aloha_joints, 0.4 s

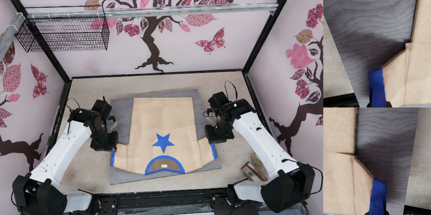R joints 18 78 72 -83 -8 12, 202 -215 180, -2 14 -99, 9 -99 -14, 12. L joints -18 81 72 -81 11 -12, 203 200 163, -6 -18 -98, -9 -98 18, 12. Camera -97 3 922, 54 -2 -84, -6 -100 -1
[-0.315, 1.416, 1.254, -1.422, 0.192, -0.217, 0.12, 0.314, 1.365, 1.262, -1.456, -0.145, 0.206, 0.13]

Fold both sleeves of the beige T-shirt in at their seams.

[-0.349, 1.415, 1.431, -1.538, 0.332, -0.343, 0.00, 0.412, 1.379, 1.453, -1.552, -0.268, 0.448, 0.00]
